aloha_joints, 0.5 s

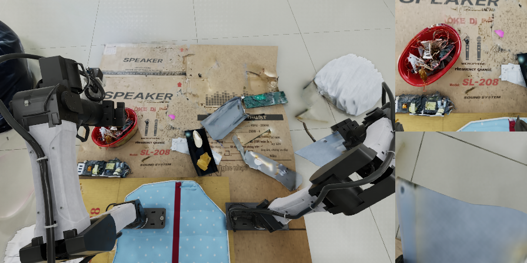R joints -50 106 86 -55 1 15, 260 -535 137, 17 -21 -96, -90 -42 -7, 86. L joints 12 78 96 -84 5 10, 274 263 322, 41 0 -91, 1 -100 0, 92. Camera -1 -2 834, 40 1 -92, 0 -100 -1
[0.203, 1.359, 1.673, -1.472, 0.095, 0.180, 1.00, -0.878, 1.856, 1.497, -0.952, 0.014, 0.264, 0.94]

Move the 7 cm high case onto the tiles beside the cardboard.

[0.203, 1.359, 1.673, -1.472, 0.095, 0.180, 1.00, -1.340, 1.863, 1.432, -0.941, -0.095, -0.163, 0.50]
